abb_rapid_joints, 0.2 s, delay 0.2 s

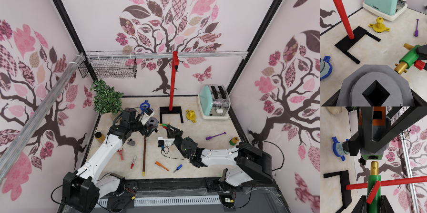R joints 62 87 32 52 32 -77, 275 8 218, 88 48 -3, 12 -17 98, 18. L joints -21 68 55 -27 26 20, 300 112 231, 50 -65 -57, -80 -60 -1, 78. Camera -127 63 894, 65 -1 -76, -3 -100 -1
T_ROB_R: MoveAbsJ [61.6,86.8,31.9,52.2,31.8,-76.5], vmax, fine, tool0;
T_ROB_R: g_MoveTo 17.5;
T_ROB_L: MoveAbsJ [-20.9,68.2,55.4,-26.6,26.3,19.8], vmax, fine, tool0;
T_ROB_L: g_MoveTo 78.1;

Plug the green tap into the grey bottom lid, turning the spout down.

T_ROB_R: MoveAbsJ [61.7,88.1,32.0,53.1,31.8,-76.5], vmax, fine, tool0;
T_ROB_R: g_MoveTo 0.0;
T_ROB_L: g_MoveTo 37.3;
